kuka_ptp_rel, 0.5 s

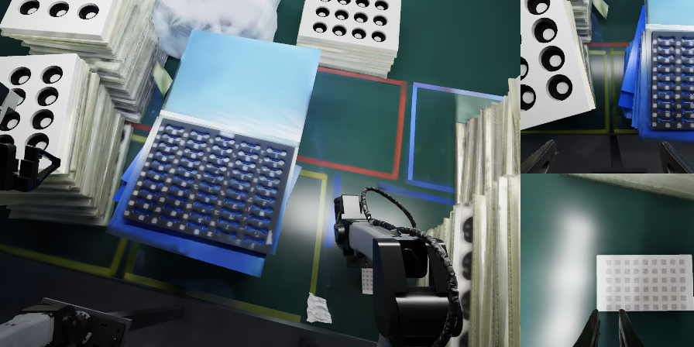R joints 13 129 60 -24 29 95, 327 -320 44, 6 -49 -87, -99 -15 1, 20. L joints 13 77 99 -84 7 12, 275 354 455, 47 -2 -88, -1 -100 2, 93. Camera 152 -64 943, 35 8 -93, 22 -97 0

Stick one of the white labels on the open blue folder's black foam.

R: PTP_REL {A1 -0.03, A2 1.94, A3 0.13, A4 1.72, A5 0.00, A6 -0.03}
R: GRIP(19.8)
